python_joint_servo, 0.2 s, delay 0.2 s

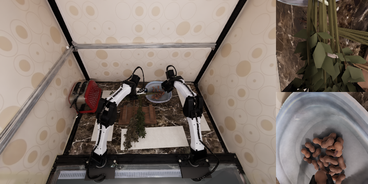R joints 12 139 129 -53 -5 64, 568 -182 101, 43 16 -89, -69 -57 -44, 13. L joints -28 125 112 -52 -6 60, 481 94 128, 40 -8 -91, -91 -10 -39, 71. Camera -127 67 896, 64 -1 -77, -1 -100 0
right.servo_j([0.208, 2.426, 2.244, -0.927, -0.080, 1.116])
right.gripper.move(0.013)
left.servo_j([-0.494, 2.187, 1.952, -0.914, -0.101, 1.055])
left.gripper.move(0.071)

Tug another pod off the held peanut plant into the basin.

right.servo_j([0.170, 2.465, 2.232, -0.865, -0.092, 0.904])
right.gripper.move(0.011)
left.servo_j([-0.492, 2.182, 1.953, -0.928, -0.089, 1.061])
left.gripper.move(0.031)
